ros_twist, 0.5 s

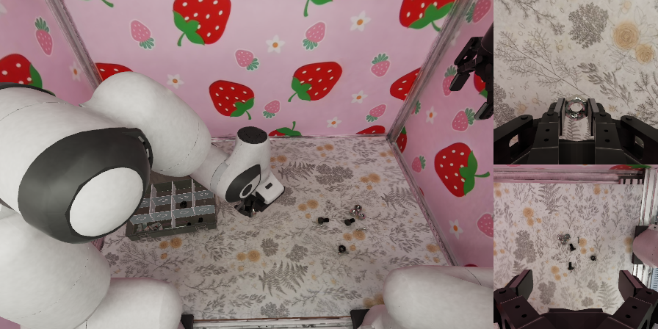R 321 -385 519, 0 0 -100, -100 -1 0, 85. L 337 41 103, -1 0 -100, -67 74 1, 23. Camera -114 53 866, 64 0 -77, -2 -100 -2

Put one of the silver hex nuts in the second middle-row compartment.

right_twist: {linear: {x: 0.000, y: 0.000, z: 0.000}, angular: {x: 0.00, y: 0.00, z: 0.00}}
right_gripper: {position: 0.085}
left_twist: {linear: {x: 0.012, y: 0.261, z: 0.001}, angular: {x: 0.01, y: -0.01, z: -0.52}}
left_gripper: {position: 0.000}
